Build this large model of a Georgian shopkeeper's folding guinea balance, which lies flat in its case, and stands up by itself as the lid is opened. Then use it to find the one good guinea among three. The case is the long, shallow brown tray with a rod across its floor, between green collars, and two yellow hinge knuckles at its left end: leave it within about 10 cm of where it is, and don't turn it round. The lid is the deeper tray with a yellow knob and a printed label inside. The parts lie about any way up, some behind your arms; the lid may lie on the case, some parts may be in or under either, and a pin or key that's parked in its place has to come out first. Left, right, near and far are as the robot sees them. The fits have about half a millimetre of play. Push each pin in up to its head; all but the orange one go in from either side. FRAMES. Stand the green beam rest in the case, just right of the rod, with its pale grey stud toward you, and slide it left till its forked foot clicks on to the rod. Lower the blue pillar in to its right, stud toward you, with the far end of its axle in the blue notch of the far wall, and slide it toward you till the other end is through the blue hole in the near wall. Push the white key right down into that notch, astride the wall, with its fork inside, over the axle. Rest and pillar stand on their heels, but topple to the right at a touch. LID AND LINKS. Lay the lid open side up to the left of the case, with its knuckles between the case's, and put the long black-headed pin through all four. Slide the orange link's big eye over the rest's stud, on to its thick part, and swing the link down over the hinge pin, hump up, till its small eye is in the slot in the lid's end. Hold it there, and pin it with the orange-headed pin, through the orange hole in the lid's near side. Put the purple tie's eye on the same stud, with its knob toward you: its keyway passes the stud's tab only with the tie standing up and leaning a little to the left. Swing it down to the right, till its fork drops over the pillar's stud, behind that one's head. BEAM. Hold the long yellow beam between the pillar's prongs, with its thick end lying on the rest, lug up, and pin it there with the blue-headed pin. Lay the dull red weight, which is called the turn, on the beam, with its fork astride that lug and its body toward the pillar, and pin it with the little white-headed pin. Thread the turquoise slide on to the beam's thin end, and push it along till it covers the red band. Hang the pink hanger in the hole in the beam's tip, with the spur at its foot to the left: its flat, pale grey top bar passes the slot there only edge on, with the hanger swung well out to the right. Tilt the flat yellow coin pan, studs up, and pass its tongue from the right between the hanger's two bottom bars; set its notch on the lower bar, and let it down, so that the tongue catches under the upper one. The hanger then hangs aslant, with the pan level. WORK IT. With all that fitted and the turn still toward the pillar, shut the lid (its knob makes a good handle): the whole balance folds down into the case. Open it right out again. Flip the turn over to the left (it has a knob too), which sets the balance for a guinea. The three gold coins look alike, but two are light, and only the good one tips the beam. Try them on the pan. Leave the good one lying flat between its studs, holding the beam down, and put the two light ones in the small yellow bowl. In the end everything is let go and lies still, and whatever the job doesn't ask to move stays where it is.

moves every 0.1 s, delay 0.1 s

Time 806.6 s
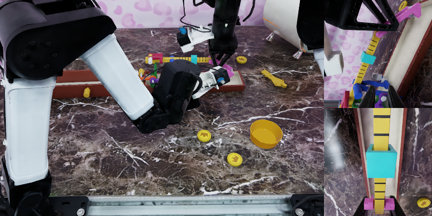C545 R536614406499600501505499600026 L514611390526529592536585463019

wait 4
R500501501500500504500
R501501501500500507500
R501502501500499511500
R500499502501499513500
R499493502502499515500
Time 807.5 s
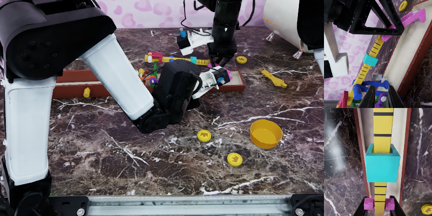C545 R536618405494600498506502600026 L514611390526529592536585463019

R496487502504498515500
R496486502504498516500
R496486502504498516500
R496487502504498516500
R496488502504497516500
